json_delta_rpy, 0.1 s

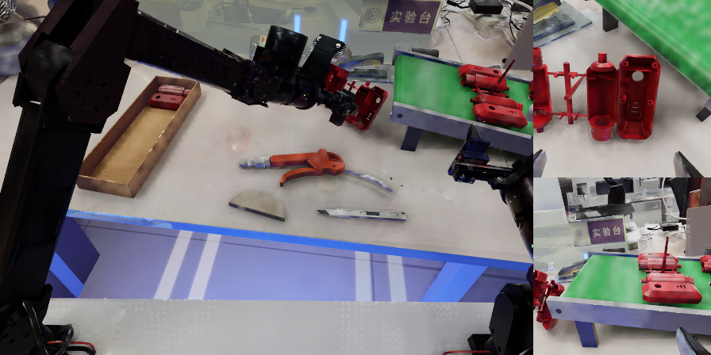R 241 -326 163, 99 -11 -1, -11 -99 -9, 88. L 451 -130 89, 50 -71 -49, -79 -61 7, 81. Camera -143 -15 491, 69 3 -73, 2 -100 -2

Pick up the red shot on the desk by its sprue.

{"left": {"position": {"x": 21.7, "y": 10.6, "z": -5.0}, "rotation": {"roll": -1.4, "pitch": -1.6, "yaw": -0.2}, "grip": 0.93}}
